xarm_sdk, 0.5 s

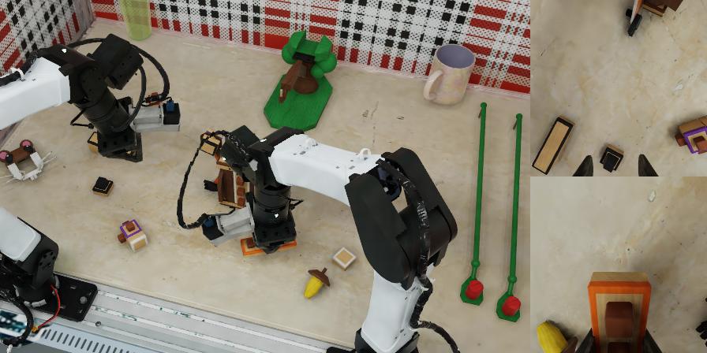R 169 -68 69, 3 4 -100, 88 48 5, 30. L 252 208 139, 25 -17 -95, -89 -43 -16, 36. Camera -397 -216 952, 62 17 -77, 27 -96 0
right.set_servo_cartesian([168.8, -67.7, 68.8, 177.4, -1.2, 118.9])
right.set_gripper_position(274)
left.set_servo_cartesian([251.7, 208.4, 139.0, -170.4, -14.9, -66.7])
left.set_gripper_position(320)

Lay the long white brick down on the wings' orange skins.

right.set_servo_cartesian([239.8, -165.6, 144.4, 172.0, -10.8, 69.2])
right.set_gripper_position(0)
left.set_servo_cartesian([204.1, 78.3, 155.0, -172.6, -34.3, -28.2])
left.set_gripper_position(316)
